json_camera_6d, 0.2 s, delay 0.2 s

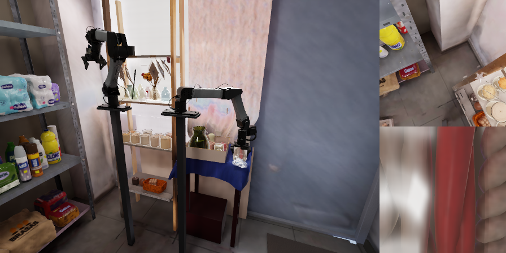R 354 203 1316, -1 95 32, 95 10 -28, 91. L -658 -399 1279, -44 63 64, 69 -22 69, 92. Camera 260, 0 -95 -31
{"right": {"position": [0.354, 0.203, 1.316], "rotation": [0.298, -0.302, 0.905, 0.955, 0.100, -0.280], "gripper": 0.091}, "left": {"position": [-0.658, -0.399, 1.279], "rotation": [-0.576, -0.745, 0.337, 0.692, -0.224, 0.686], "gripper": 0.092}}

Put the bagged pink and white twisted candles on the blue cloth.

{"right": {"position": [0.351, 0.208, 1.311], "rotation": [0.298, -0.293, 0.908, 0.955, 0.104, -0.279], "gripper": 0.092}, "left": {"position": [-0.658, -0.399, 1.279], "rotation": [-0.576, -0.744, 0.338, 0.692, -0.224, 0.686], "gripper": 0.092}}
